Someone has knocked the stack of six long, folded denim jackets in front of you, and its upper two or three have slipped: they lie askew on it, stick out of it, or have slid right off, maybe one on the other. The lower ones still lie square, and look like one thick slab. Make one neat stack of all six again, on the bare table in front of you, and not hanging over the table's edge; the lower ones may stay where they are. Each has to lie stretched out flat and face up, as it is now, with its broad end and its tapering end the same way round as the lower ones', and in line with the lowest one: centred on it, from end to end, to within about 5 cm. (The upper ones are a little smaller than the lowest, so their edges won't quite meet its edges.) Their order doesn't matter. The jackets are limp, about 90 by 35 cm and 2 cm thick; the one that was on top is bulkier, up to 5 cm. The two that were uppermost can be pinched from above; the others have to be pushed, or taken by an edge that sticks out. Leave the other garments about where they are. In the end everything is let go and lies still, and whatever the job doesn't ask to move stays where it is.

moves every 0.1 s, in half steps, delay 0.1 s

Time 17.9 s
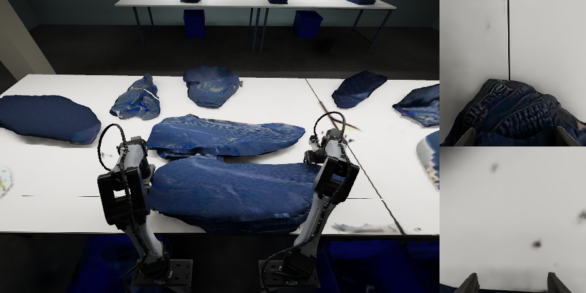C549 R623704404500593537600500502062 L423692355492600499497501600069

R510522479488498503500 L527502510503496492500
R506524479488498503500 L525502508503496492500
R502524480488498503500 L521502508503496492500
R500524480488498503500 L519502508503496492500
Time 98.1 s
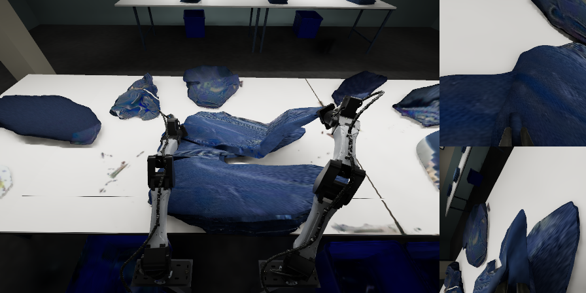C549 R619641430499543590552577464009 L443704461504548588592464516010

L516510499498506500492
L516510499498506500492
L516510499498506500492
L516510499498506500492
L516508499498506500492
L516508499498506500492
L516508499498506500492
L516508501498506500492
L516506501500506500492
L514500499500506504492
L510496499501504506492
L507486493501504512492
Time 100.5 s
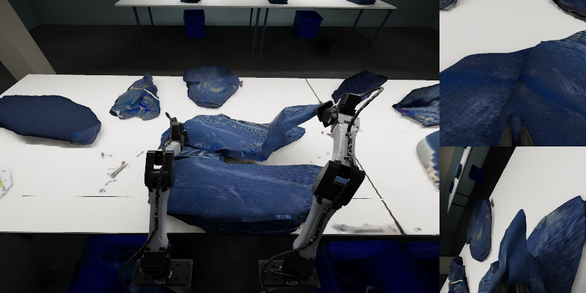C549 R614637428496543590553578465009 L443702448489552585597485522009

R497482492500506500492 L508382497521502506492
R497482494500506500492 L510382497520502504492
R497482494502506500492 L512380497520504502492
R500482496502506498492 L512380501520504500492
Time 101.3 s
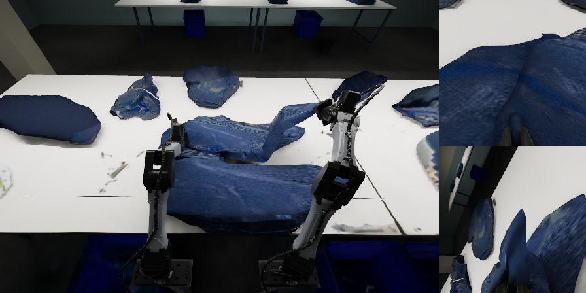C549 R612635428496543590553578466009 L444702444487553583597489522009

R506492497500506500492 L511382511522504500492
R506494499500506500492 L511384513524504500492
R506494499 L509394515522504498492
R506494499 L507416515520504498492
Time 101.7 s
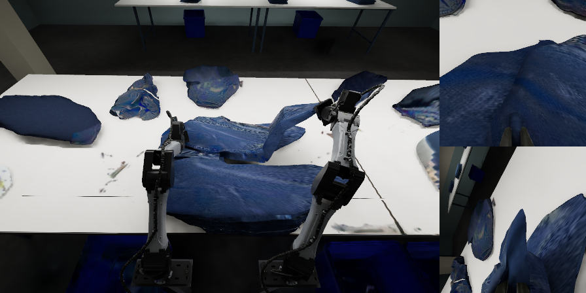C549 R612635428497543590552578464009 L444696444487552584597489522009

R506492499 L507438513516504499492
R504492502 L505458514514502499492
R502492502 L503468512512502499492
R502494502 L503472512510502499492
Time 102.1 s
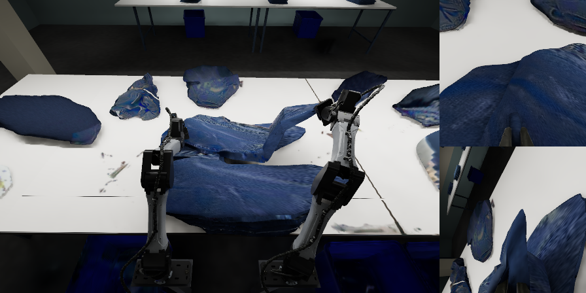C549 R613634427498544590551578463009 L444690445487549586597488521009

R502496502 L503474510510502497492
L503478510508502497492
L501484508506500497492
L501490506
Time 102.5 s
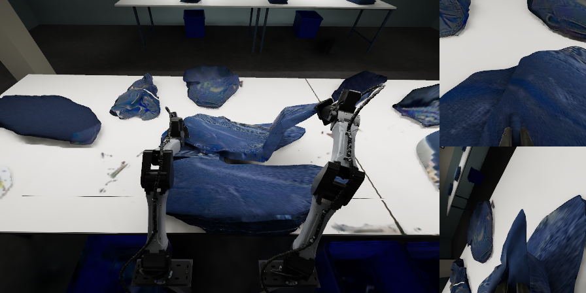C549 R613634427499543590551578463009 L445688445488546588597488520009

L498494504
L498496502
hold
hold
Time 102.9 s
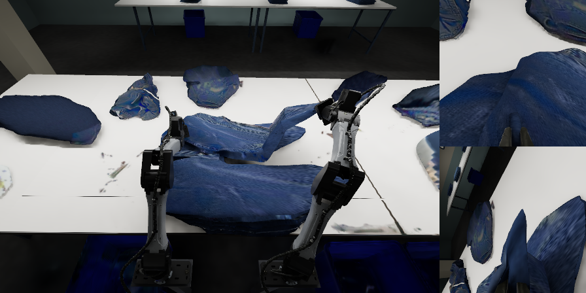C549 R613634427499543590551577463009 L445687446489545588597487519009

hold
R500500500 L496496498498498502492
R502500498500498498492 L495492494498500504492
R506496495500500496492 L495478490497500510492
R508494495 L495464484495500514492
R511488493499500492492 L492444479496500518492
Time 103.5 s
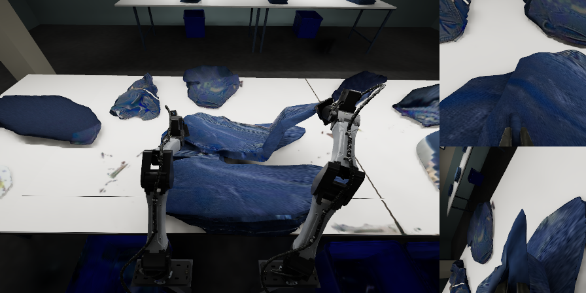C549 R613633428499543590552578464009 L446685446489544589597487519009

R517488490497500490492 L489434473492500523492
R523490490497502490492 L485430471492498525492
R531498489495504490492 L479430470490494527492
R537508489495504490492 L475430466492490527492
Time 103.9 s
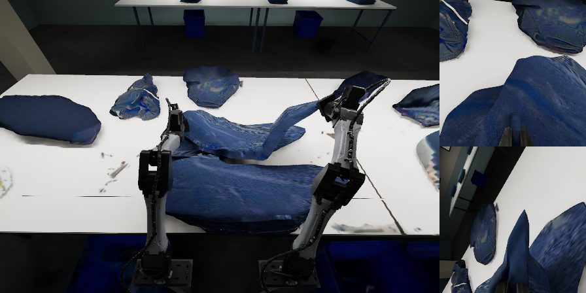C549 R613627426500540592554577466009 L448672445490541591599492514009

R539512490493504489492 L470432463492488527492
R539514488493502489492 L468434455492484527492
R539510486495500488492 L465434449492482525492
R539520484493500489492 L462438439492478525492
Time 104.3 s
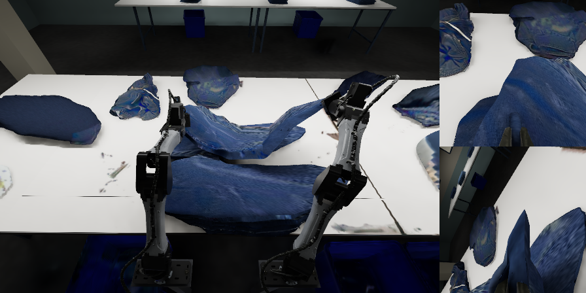C549 R616622424502539592555576466009 L451659441489539592599500512009

R539526482491500489492 L458444434492476525492
R531522487493500489492 L453472446492476521492
R531514485495500488492 L449482449492474521492
R533508483495502490492 L446488455492474521492
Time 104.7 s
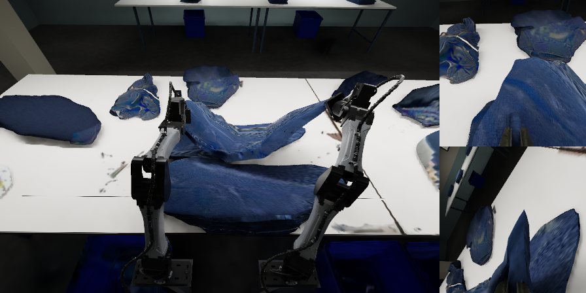C549 R618623422502541591557574465009 L453647434487537592599505512009

R534506479495502490492 L447486453492472519492
R532504481497502490492 L450484462494474517492
R531498483499502488492 L450480464496476516492
R529492483501504488492 L449482467498476516492
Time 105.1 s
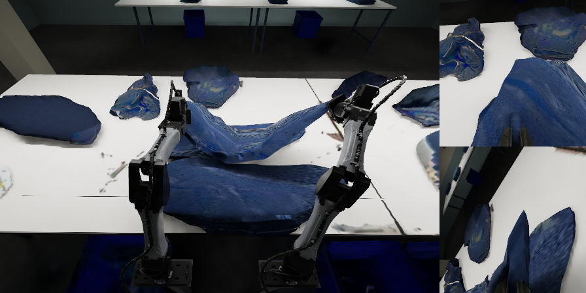C549 R619624420501543590557574464009 L453645430484538591599509514009

R529492483501504488492 L447482469498476516492
R530490481501504490492 L449482469499476514492
R533496483499504490492 L451482472499476514492
R533502485499504490492 L451486472499476514492
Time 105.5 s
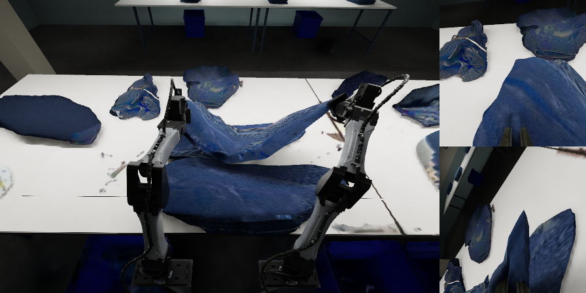C549 R620622419501542591558574465009 L453642428483537591598511515009

R531502487497506490492 L454486476499478512492
R531500487499506490492 L452486476499478512492
R529500489499506490492 L450488479499478512492
R529498489499506490492 L450492481499478512492
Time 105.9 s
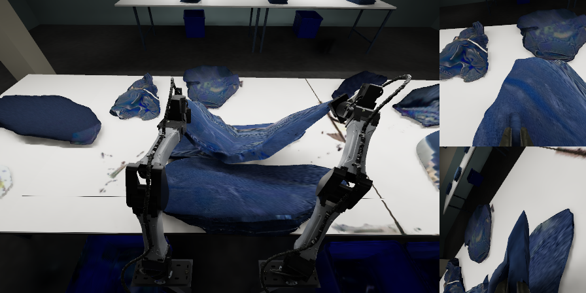C549 R620622419501542591558573465009 L453640427482537591598511515009

R531500489499506490492 L450494483499478512492
R529498489499506490492 L450496485499478512492
R529498489499506490492 L450498485499478512492
R527498491499504490492 L450496485499478512492
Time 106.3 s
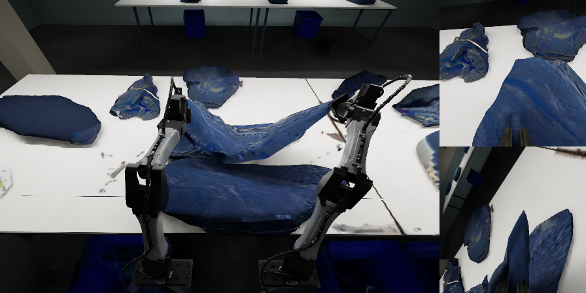C549 R621623418502542591559573465009 L453639426482537591598511515009

R522498494501504492492 L455496486499478510492
R514496497501504494492 L459492490501482508492
R508498499 L463492493503484506492
R504502502 L469494495502486504492
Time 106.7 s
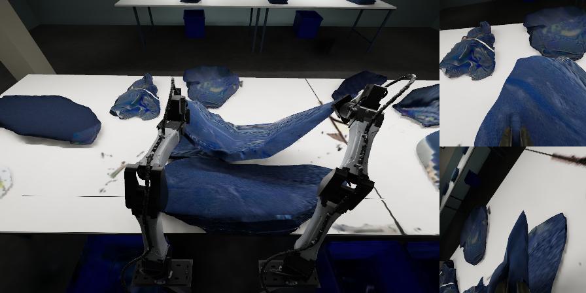C549 R623622417504542591561571464009 L451639425477537590597515519009

R502504504 L478496498502490502492
R502508504 L486498499502494500492
R500508504 L494498501
R498508504
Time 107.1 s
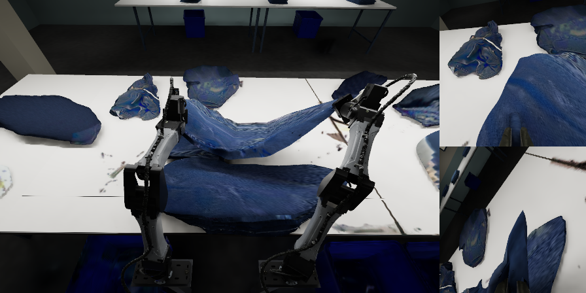C549 R624621417506541591561570464009 L448639424473536589596517523009

R498506502
R498506502
R498506502
R498504502
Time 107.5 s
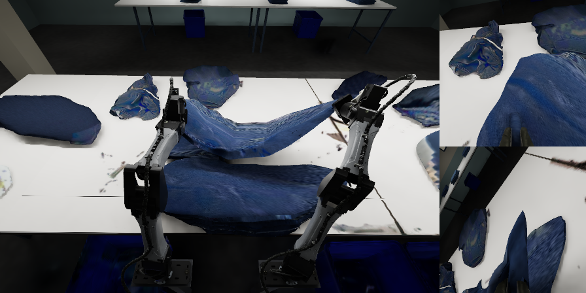C549 R624622417506541591561570464009 L447639424472536589596517523009

R498504502
R498506496496498504492 L499496490502496500492
R495506490496496504492 L498496480500494500492
R496504476495494507492 L500492454498492500492
R497504464493492509492 L506486433498492500492
R499502450491492511492 L510484417496492500492
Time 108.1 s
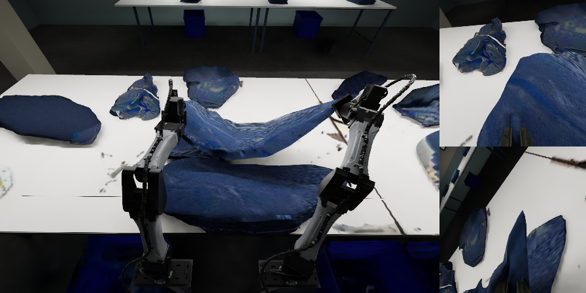C549 R624622417505542591561571464009 L446639420470537588595517526009

R500496440491492511492 L518486410494492501492
R499494444491494509492 L515496422492492501492
R497496446491494509492 L513506422490492501492
R495502448491492511492 L512512418488492501492
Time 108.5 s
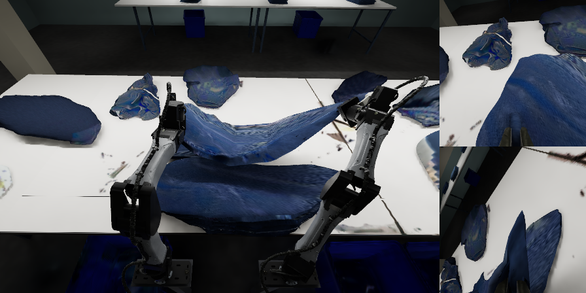C549 R626620410502544590559572464009 L447634407467536587594517529009

R496508452489492511492 L513516424488492501492
R497510450489492511492 L515512420488492501492
R499506450491492509492 L512512416488492501492
R496502452493492507492 L511518423486490501492
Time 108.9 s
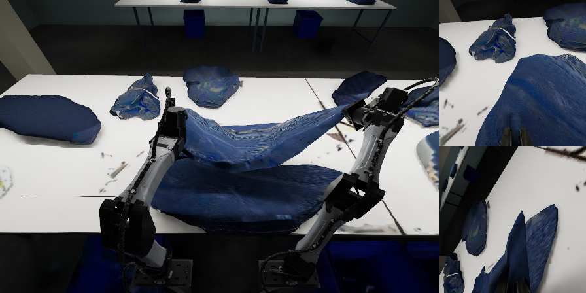C549 R627619404500546589558572463009 L449632394464537586593517532009

R497504446493492507492 L510522419486490503492
R499508444494494505492 L510526415484490503492
R499514450492494505492 L509534421484490503492
R497516448492494505492 L506534417482488504492
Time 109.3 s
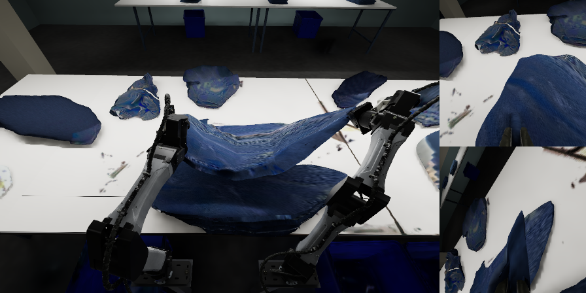C549 R629618397498547588558572463009 L450631382462538584592516534009

R499514450494492505492 L504536413482486506492
R499520450492494505492 L502538415482486506492
R499518446494494505492 L502540411482486506492
R499518444494494505492 L501538407483484508492
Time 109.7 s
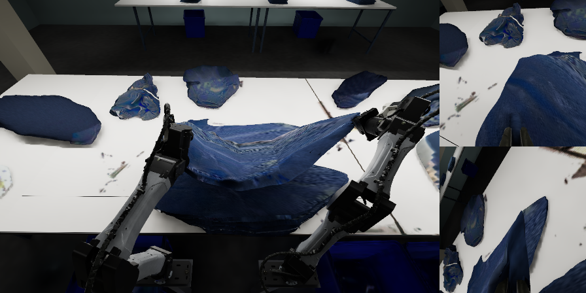C549 R630619389497548588559571463009 L452632370460540582592516537009

R497518450494494505492 L500538416483486508492
R502518452496496502492 L500540416485486507492
R505524451496496502492 L500544416487486507492
R508540457 L507558427487490507492
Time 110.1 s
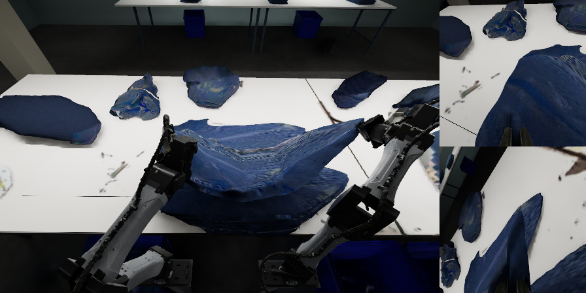C549 R631620381497549587560570463009 L454633358459542581591514539009

R513546467 L509566441488494505492
R512566481499498506492 L500580462488496505492
R511580491499496510492 L498588476490500501492
R512590495497496514492 L495586484490502499492
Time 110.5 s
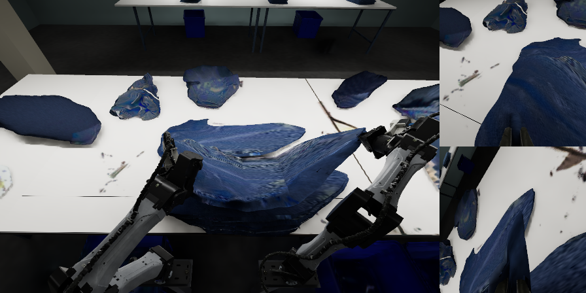C549 R633628375497550586560570462009 L456641350459542581591511541009

R514592497496496518492 L495578488489504495492
R508570499496496516492 L497560494489504495492
R508576499496494520492 L497560494489506491492
R512592499492494525492 L495566494487506491492
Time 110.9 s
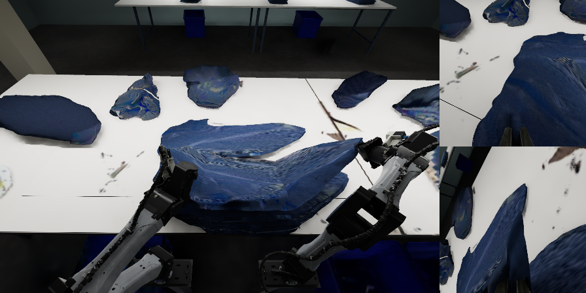C549 R636638373495551586558572461009 L453649348460543581591506542009

R510594499490494527492 L497564494485506493492
R510610499489494531492 L499568494485508493492
R506622499487494533492 L499572494485510491492
R500612500487494531492 L501572492483510494492
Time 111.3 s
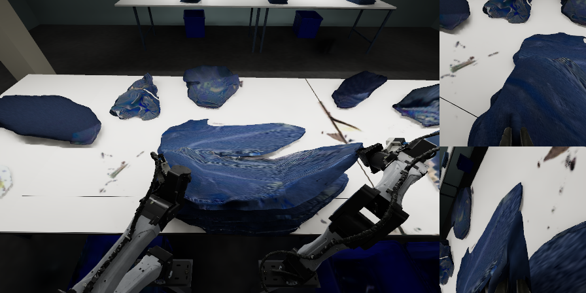C549 R640645372494551586555574461009 L449654347461544581590498544009

R500620498485494536492 L503574492481512494492
R500620496485494538492 L507578491481514492492
R496604496487494535492 L509576491478514496492
R493612495487494537492 L511578491477516494492
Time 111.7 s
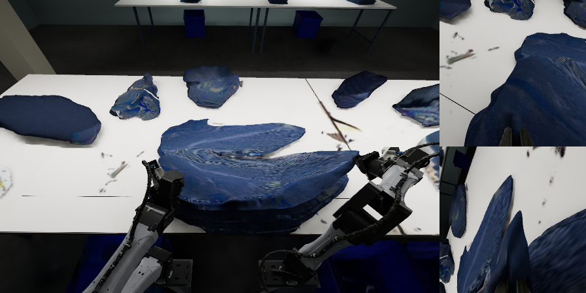C549 R643657372490553584549576458009 L446660346462544581588490546009

R491616495488494539492 L511580491477516494492
R487596495489494535492 L513576491478516496492
R487602495489494537492 L515578491478518496492
R487604493489494537492 L515578491477518494492
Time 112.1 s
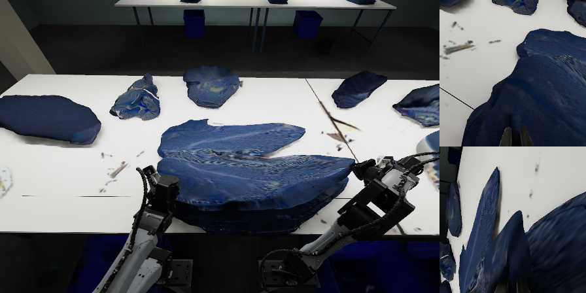C549 R645668371486557581543577453009 L444665345464545581586483548009

R487608491488494541492 L513586489475518494492
R487608491488496541492 L513584489476518496492
R483582492491496537492 L517572490476520500492
R484562496495496533492 L519566490476520502492
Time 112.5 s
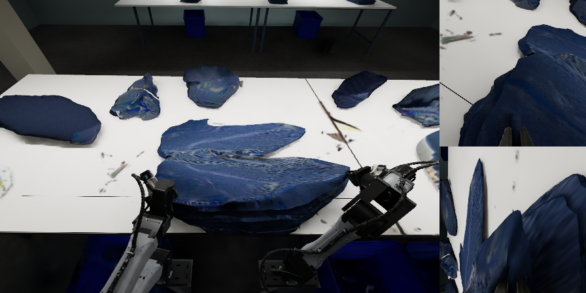C549 R646681370480560578535578449009 L442671345466547581584477549009

R484552498497494532492 L519562492476520502492
R484554499497494532492 L519564490476520502492
R484544499499494530492 L521560492474520504492
R486534499500496526492 L521558490474520504492
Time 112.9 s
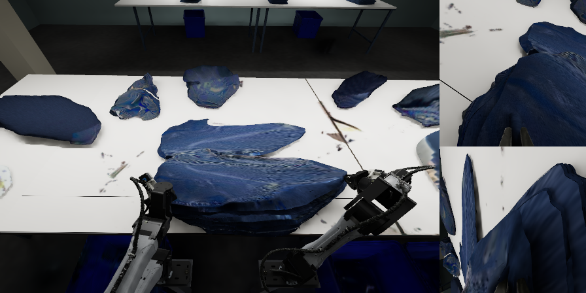C549 R647687370477561576530578446009 L441674344467548581583474549009

R486526501500496526492 L519556490474520506492
R486528501500496526492 L519558490474520504492
R488534501501496528492 L519558490474518504492
R488530501500498526492 L519554490474518506492
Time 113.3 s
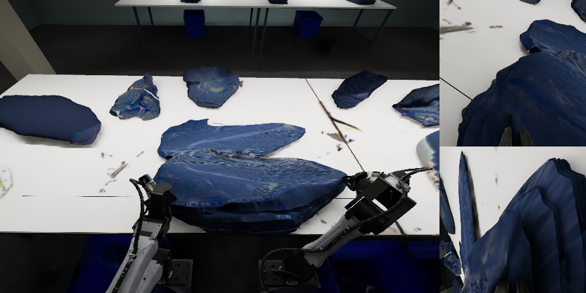C549 R647690370475562575529578445009 L441676344468548581583473549009

R490526501502498524492 L517556488474518506492
R492524503502498524492 L515558487472518507492
R492522503502498522492 L517556486473518509492
R492522503502498522492 L517552486473518509492
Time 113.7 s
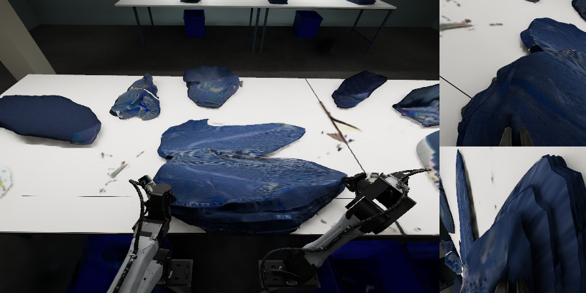C549 R647692370473562574527579445009 L441677344468549581583473549009

R492516501502500520492 L517548488475518508492
R492514501504500520492 L517548488475518510492
R492514501504500520492 L517548488475518510492
R492514501504500520492 L517548488475518510492
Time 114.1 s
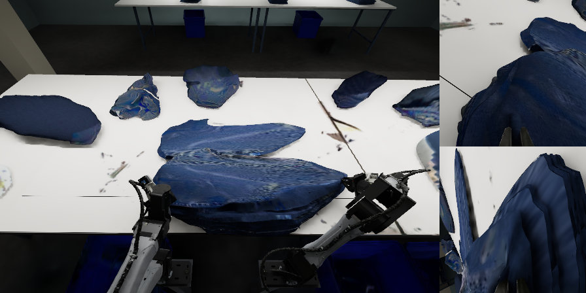C549 R647693370473562574527579444009 L441677344468549581583472549009

R492514501502500520492 L517548488473518511492
R490514501502500520492 L517544488475516508492
R492514501502500520492 L517538488479516508492
R492510501502500518492 L517534488479516508492
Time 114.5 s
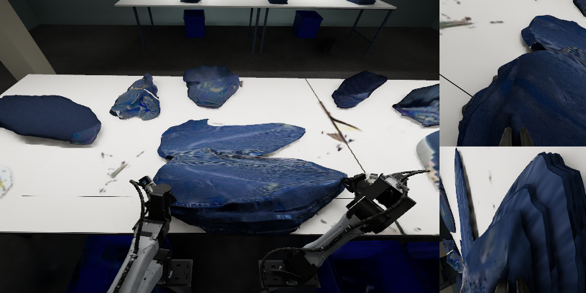C549 R647693370472561574526579445009 L441678344468550581583474549009

R492508501502500518492 L515534489481514508492
R492508501501500516492 L515534489480514506492
R492508501501500516492 L515534489480514506492
R492508501501500516492 L515534489480514506492
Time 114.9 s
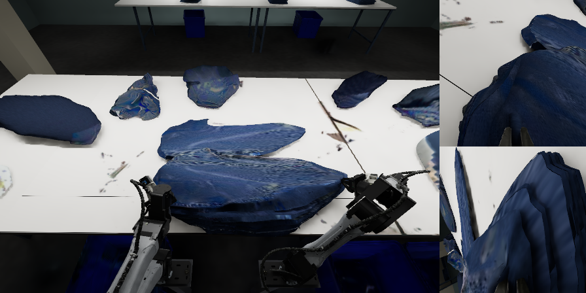C549 R647693370471561574526579445009 L441679344468550581584475549010

R492508501501500516492 L515534489480514506492
R492508501501500516492 L515532489480514506492
R492508503501500516492 L515532489480514506492
R492508501501500516492 L515532489480514506492
R492508501501500516492 L515532489480514506492
R494506501501500516524 L511518493480514504523
R496502500501500516524 L506504495480514504523
R492504499501500516518 L506502497484510501518
R461520496496494526500 L512494503493508495500
